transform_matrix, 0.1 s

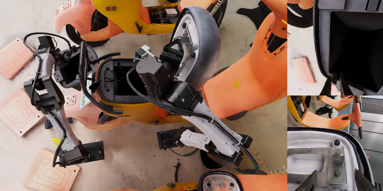R 315 -187 859, 83 -53 -17, 20 0 98, 61. L 576 342 410, 39 -5 -92, -82 -47 -32, 13. Camera 51 2 1321, 24 -11 -96, -15 -98 8
right matrix: 0.521 0.203 0.829 0.315 0.847 -0.004 -0.531 -0.187 -0.104 0.979 -0.174 0.859; gripper: 0.061
left matrix: 0.416 -0.823 0.386 0.576 -0.881 -0.470 -0.054 0.342 0.226 -0.317 -0.921 0.410; gripper: 0.013

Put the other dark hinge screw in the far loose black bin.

right matrix: 0.532 0.194 0.825 0.326 0.841 -0.009 -0.540 -0.193 -0.097 0.981 -0.168 0.859; gripper: 0.060
left matrix: 0.413 -0.818 0.400 0.578 -0.881 -0.469 -0.051 0.342 0.230 -0.331 -0.915 0.381; gripper: 0.006
